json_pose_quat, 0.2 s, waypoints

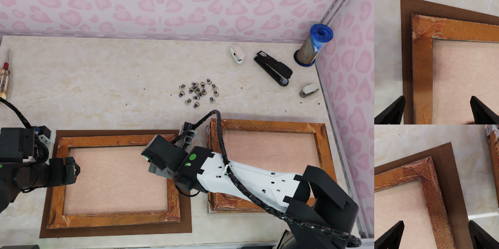R 255 -34 62, 41 7 -91, -23 -96 -18, 89. L 235 265 63, 31 -22 -92, 4 -97 25, 89. Camera -8 11 863, 43 -10 -90, -4 -100 9
{"right": {"position": [0.255, -0.034, 0.062], "rotation": [0.064, -0.968, 0.130, -0.205], "gripper": 0.089}, "left": {"position": [0.235, 0.265, 0.063], "rotation": [0.120, 0.980, 0.041, 0.154], "gripper": 0.089}}

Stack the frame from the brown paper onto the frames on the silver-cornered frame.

{"right": {"position": [0.260, -0.026, 0.073], "rotation": [0.087, -0.961, 0.138, -0.222], "gripper": 0.090}, "left": {"position": [0.240, 0.270, 0.068], "rotation": [0.107, 0.978, 0.035, 0.174], "gripper": 0.090}}
